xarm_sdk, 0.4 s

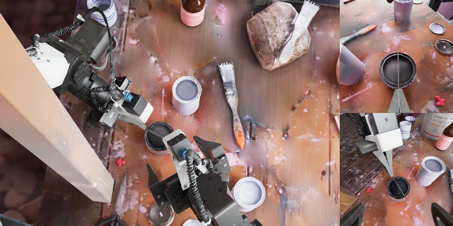R 238 19 115, 55 66 -51, 77 -64 0, 93. L 285 106 52, -14 -80 -58, -99 16 2, 0. Camera 68 -33 980, 27 10 -96, 34 -94 0
right.set_servo_cartesian([237.9, 18.7, 114.7, 179.6, -59.2, 50.7])
right.set_gripper_position(841)
left.set_servo_cartesian([285.2, 105.8, 52.1, 177.7, -54.2, -97.4])
left.set_gripper_position(1)

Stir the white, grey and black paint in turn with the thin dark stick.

right.set_servo_cartesian([241.2, 20.0, 122.1, 180.4, -60.7, 49.6])
right.set_gripper_position(846)
left.set_gripper_position(0)
